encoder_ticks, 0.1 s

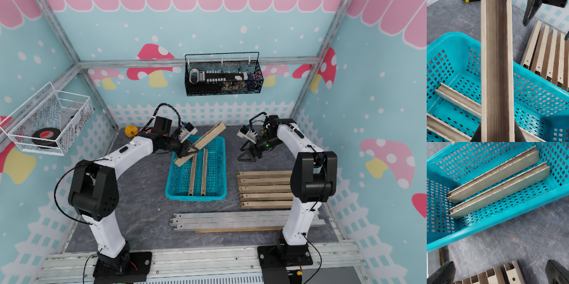R joints 0 111 94 -69 -50 -60, 379 -177 166, 4 76 -64, 89 -32 -33, 84. L joints -20 108 85 -28 46 23, 404 34 176, 16 -82 -54, -89 -36 29, 19. Camera -90 -22 795, 65 -3 -76, -4 -100 1
2044,3307,3113,1260,1476,1362,84,1824,3275,3017,1726,2577,2306,19

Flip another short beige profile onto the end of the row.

2050,3285,3105,1365,1334,1551,85,1824,3198,2890,1995,2637,2067,0
